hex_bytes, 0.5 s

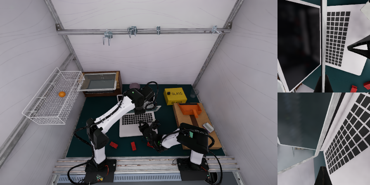R 11 800 402, -43 27 86, 28 95 -16, 0. L 2 657 435, 1 92 40, 9 40 -91, 5. Camera 890, 0 75 66, 100 0 0

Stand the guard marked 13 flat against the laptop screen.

800800800800800800FFF7C66B99866CF7DA7D2FFF
